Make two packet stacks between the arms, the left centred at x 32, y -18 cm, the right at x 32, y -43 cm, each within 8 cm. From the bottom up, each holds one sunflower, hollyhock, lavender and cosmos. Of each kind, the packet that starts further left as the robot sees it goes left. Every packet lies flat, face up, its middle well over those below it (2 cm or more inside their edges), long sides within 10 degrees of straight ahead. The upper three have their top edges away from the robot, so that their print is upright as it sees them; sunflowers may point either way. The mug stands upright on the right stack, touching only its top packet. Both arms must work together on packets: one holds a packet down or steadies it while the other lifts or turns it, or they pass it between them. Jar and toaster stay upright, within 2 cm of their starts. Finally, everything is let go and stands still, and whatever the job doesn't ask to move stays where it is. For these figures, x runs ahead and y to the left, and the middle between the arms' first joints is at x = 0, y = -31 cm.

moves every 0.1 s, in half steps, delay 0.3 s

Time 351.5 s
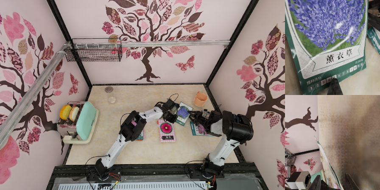C549 R579707382439531573518595474038 L556716369563578505558457431000

R500490509 L502508501
R501490507 L502508501
R499490506 L501508503
R501490507 L499508502
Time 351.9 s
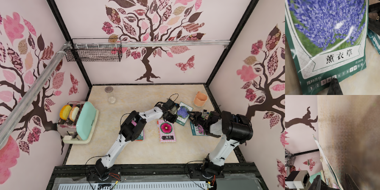C549 R578707382440532573518595474038 L556717369563578505558457431000

R500490509 L501508503
R501490507 L501508503
R501490507 L501508503
R501490507 L501508503
R501490507 L501506503
R499490506 L501506503
R501490507 L501506503
R501490507 L501506503
R500490504 L501506503
R500490504 L501506503
R500490504 L499498502
R500490504 L497490501
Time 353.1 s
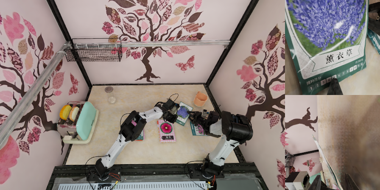C549 R578707382441532574519595474038 L556717369563578505558457431000

R502492505 L497490501
R501492503 L496484500
R501494503 L496480500
R501494503 L496480500
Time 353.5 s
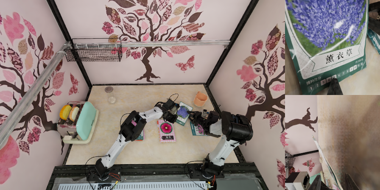C549 R578707382441532574519595474038 L556717369563578505558457431000

R501492503 L496476500
R501492503 L496472500
R501492503 L496470500
R502494501 L496468500
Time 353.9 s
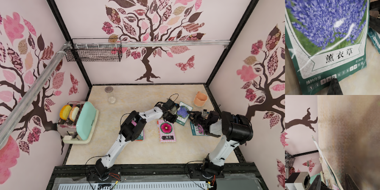C549 R578707382441532574519595474038 L556717369563578504558457431000

R504494502 L496466500
R504496502 L496464500
R504496502 L496462500
R504498502 L495460502
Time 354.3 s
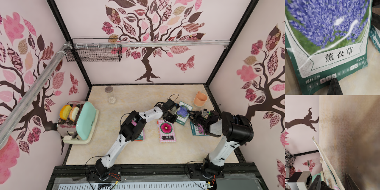C549 R578705382441531574520595475038 L556717368562578504558457430000

R504498502 L495460502
L496460503
L496460503
L498460504
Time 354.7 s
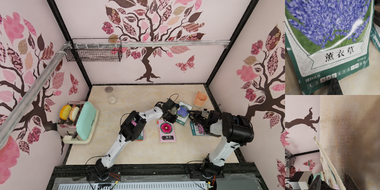C549 R578705382441531574520595475038 L556717368562579504558458431000

L498460504
R504500502 L498460504
R503498504 L498460504
R503498504 L498460504
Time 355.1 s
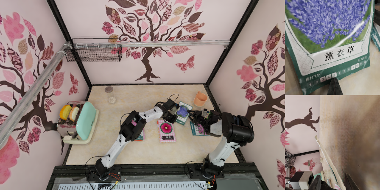C549 R578705382441532574519595475038 L556717368562579503558458431000

R503498504 L498460504
R503498504 L498460504
R503498504 L498460504
R503496504 L500462504
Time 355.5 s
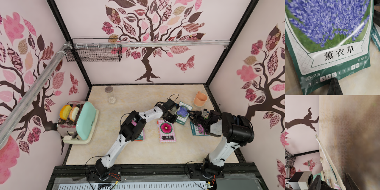C549 R578705382441532574519595474038 L556717368561579503558458431000

R503496504 L504462506503498493500
R503498504 L506462510506498492500
R500500500 L500500500500500500500
hold
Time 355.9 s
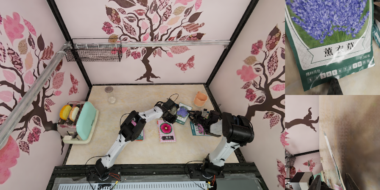C549 R578705382441532574519595474038 L555717367560580502559458431000

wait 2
R501504498500500500494
R502506496500500500494
R504512495500500500488
R505518494500500500488
R505522494500500500488
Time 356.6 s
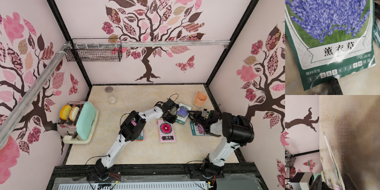C549 R578705382441532574519595474034 L555717367560580502559458431000

R503528490498498499488
R501528489497498501490 L502492501
R502526487497498501492 L502486501
R502522487497498501493 L504480502
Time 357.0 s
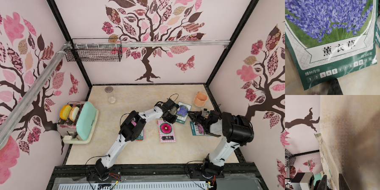C549 R578705382441531574520595475017 L555717367560580502559458431000

R502518487497498501495 L506474505
R503506493 L510470507
R507494495 L514466511505500494500
R508482497 L518468513506500492500
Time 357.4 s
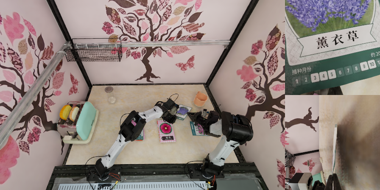C549 R578706382441531574520595475003 L554717367558581501560458432000

R509474500 L524468516508502488500
R509472504 L525468517509502486500
R509480504 L526468519509502486500
R509494500 L528468520511502486500
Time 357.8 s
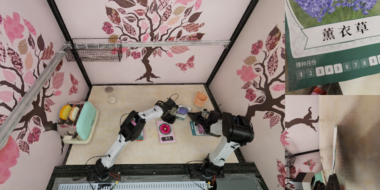C549 R578704382440532574519595475002 L552717365554584499562459434000

R509496500 L528468520511502486500
R509492500 L530468521511502486500
R510484503 L530468521511502486500
R511480505 L530468521511502486500
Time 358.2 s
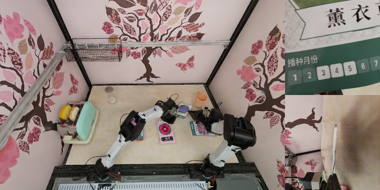C549 R578701383440532574519595475002 L551717365554584499563459434000

R509484504 L530468521511502486500
R508494502 L530468521511500486500
R507500499 L528470520510500485500
R507500499 L526472519510500485500
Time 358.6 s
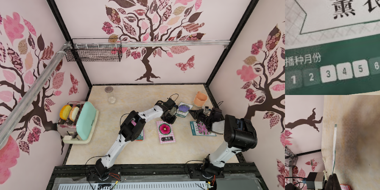C549 R579698383440532574519595474002 L551717365554584499563459434000

R506498501 L527472517510502485500
R506498501 L527470517510502485500
R506498501 L527470517510502485500
R506496501 L527470517510502485500
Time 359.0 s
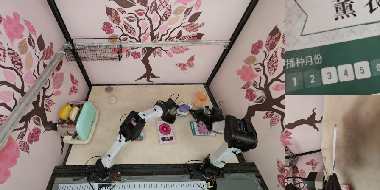C549 R579698383440532573519595474002 L551716365554584499563459434000

R506496501 L527472517510502485500
R506498501 L527472517510502485500
R506496501 L525472517509502486500
R506496501 L524474516509502486500
R508496502 L524474514509502486500
R506496501 L524474514508500488500
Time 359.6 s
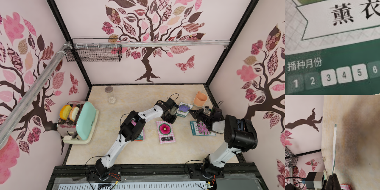C549 R579698383440532573519595473002 L552716366554584500562459433000

R506496501 L523474513508500488500
R508496502 L523474513508500488500
R506496501 L523474513508500488500
R506496501 L523474513508500488500
R506496501 L523474513508500488500
R506496501 L523474513506500487500
R508496502 L521476512505500489500
R506496501 L516480508504500491500
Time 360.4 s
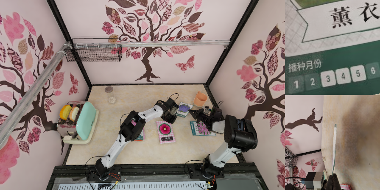C549 R579698383440532573519595473002 L552716366555584500562459433000

R504498502 L513484506503500493500
L512486503501500494500
L510488503
L510488503
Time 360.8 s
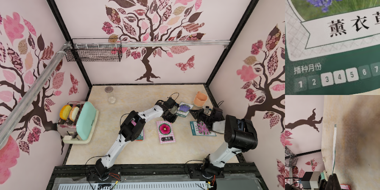C549 R580698383440532574519595474002 L553715367557582502561459432000

L508488502
L508488502
L508490502
L508490502
L508490502
L508490502
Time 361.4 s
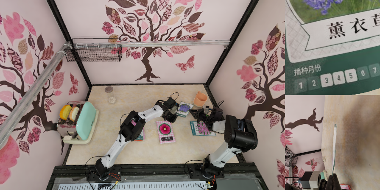C549 R580698384440532574520595475002 L554714368557582503561459432000

L506492501
L507492499
L507492499
L506492501
L506492501
L507492499
L507492499
L507492499
L507492499
L502476496
L495460491
L475440488
L456418485
L453416486
L440412496
L428426498
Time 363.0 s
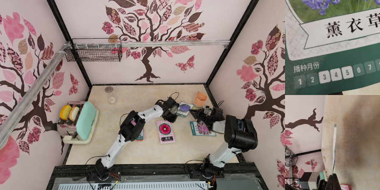C549 R580698384440532574520595475002 L553713367558582502561459432000

L413440496
L434456495
L435458502
L429462504502506501500
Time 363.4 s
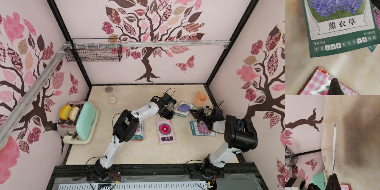C549 R580698384440532574520595475002 L545701367559580503561458433000

L414462508500506500500
L426464507
R487484489501492498500 L430464513501506498500
R476466480502484496500 L430470513500508500500
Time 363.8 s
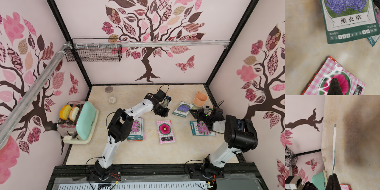C549 R580698384440532574520595475002 L535697370559581503562458433000

R465450472502476496500 L421474517500508500500
R467450475504478495500 L433472514500506500500
R460458468502476496500 L435468520503508499500
R449472458497474496500 L437466521504508497500
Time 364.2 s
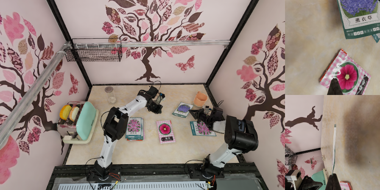C549 R579696382438533571521594475002 L524695375559581503562458434000

R439468451495470496500 L431470529504508495500
R452472461500476496500 L444480520501508498500
R447472457500472496500 L443490521499508497500
R439478446500468496500 L446498525498508499500
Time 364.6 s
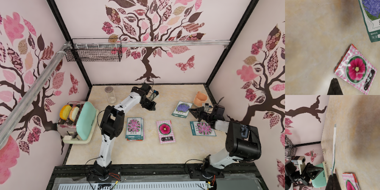C549 R574689379432533565525594479002 L514693381559581504562458434000

R437478447500468496500 L450512520496508500500
R431478440500466496500 L451522519493506501500
R428484437501464494500 L457522515493506501500
R435490442500468496500 L472516509494508499500
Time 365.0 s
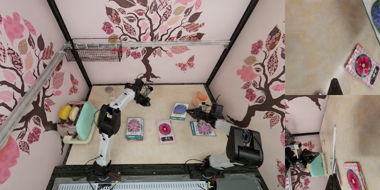C549 R567685373425535556531594483002 L505690388560580507561460432000

R434500439500468496500 L485510499494508499500
R433508437503466495500 L494506490494506499500
R440510445502470496500 L498504486494506499500
R445522445502470496500 L498504486494504499500
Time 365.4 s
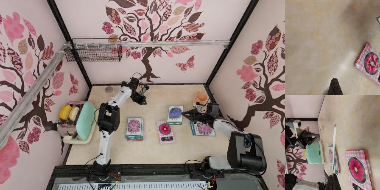C549 R557684365418537544536593488002 L498692393559580506561460432000

R452532448500472496500 L500504487494504499500
R454538447499472497500 L499504488494504499500
R463540453496476498500 L499504488495504497500
R475544464494484499500 L499504488496504498500
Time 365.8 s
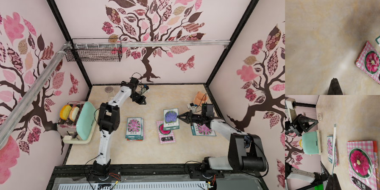C549 R548685359414539532540592496002 L498692393559580505561459432000

R484542473494490499500 L499506488494504499500
R491538478496494500500 L499506488494504499500
R493532483 L499506488494502499500
R492528485 L499506488
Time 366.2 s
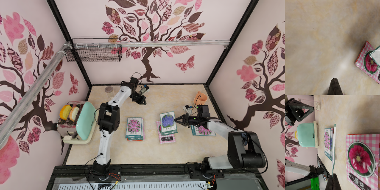C549 R544689355412541524542591500002 L498692393560580505560459432000

R491528487 L498508490
R493528488 L499508488
R493528488 L498506490
R493520488 L498508490
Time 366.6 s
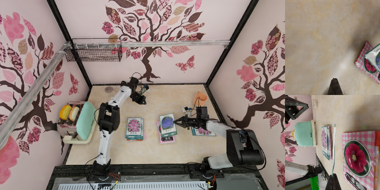C549 R544693354412541523542591500002 L498692393559580505560459432000

R493514488 L499508488
R491510487 L499506488
R492512485 L499508488
R492512485 L499508488
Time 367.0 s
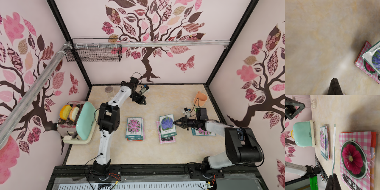C549 R543696354412541523542591500002 L498692393559580505560459432000

R493512483 L498508490
R493512483495496502500 L499508488
R493512483495496502500 L499508488
R493512483495496502500 L499508488
